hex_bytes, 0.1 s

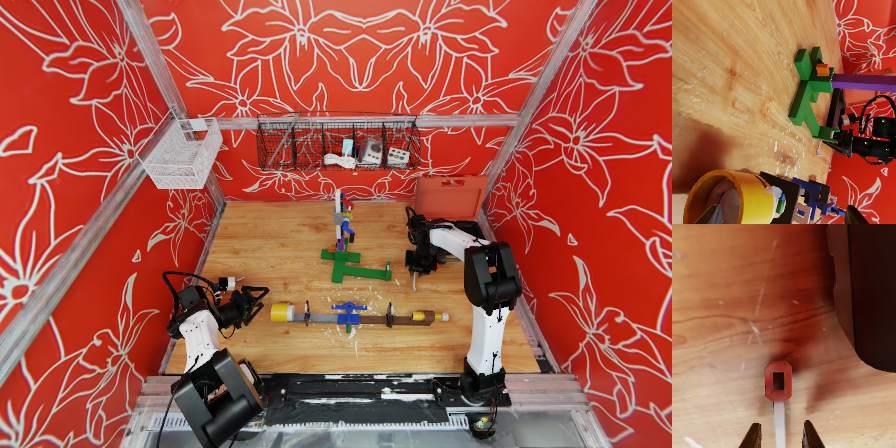R 276 861 500, -1 100 -4, 98 1 -21, 22. L -231 763 361, 63 47 61, 40 -88 26, 68. Camera 881, -1 76 65, 100 1 0

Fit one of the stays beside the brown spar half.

8077FF801800800800C61800800800800800800498
